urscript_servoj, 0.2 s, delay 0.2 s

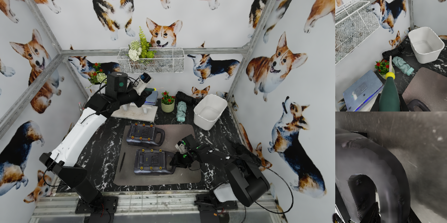R joints 28 80 34 -22 -37 35, 185 -91 39, -3 66 -75, 0 -75 -66, 32. L joints -31 98 116 -43 10 23, 400 25 409, 68 -61 -41, -73 -62 -29, 19. Camera -127 -58 880, 65 -1 -76, -2 -100 -1
servoj([0.4853, 1.4009, 0.5871, -0.3791, -0.6374, 0.6058]) # right
rq_move(166) # right
servoj([-0.5409, 1.7118, 2.0314, -0.7523, 0.1703, 0.3999]) # left
rq_move(203) # left

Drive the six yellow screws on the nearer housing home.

rq_move(255) # right
servoj([-0.4814, 1.8016, 1.9234, -0.4369, 0.1854, 0.2904]) # left
rq_move(255) # left
